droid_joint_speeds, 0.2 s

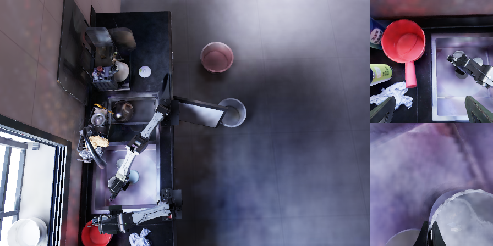R joints 58 167 134 -37 7 -5, 340 184 59, 29 22 -93, 86 -49 15, 7. L joints 12 77 98 -84 6 12, 275 352 499, 47 0 -88, -1 -100 -1, 92. Camera -120 193 1983, -1 -23 -97, -100 3 0

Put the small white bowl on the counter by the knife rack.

[0.02, -0.36, -0.17, -0.14, 0.01, 0.01, 1.00, 0.00, 0.00, 0.00, 0.00, 0.00, 0.00, 0.00]
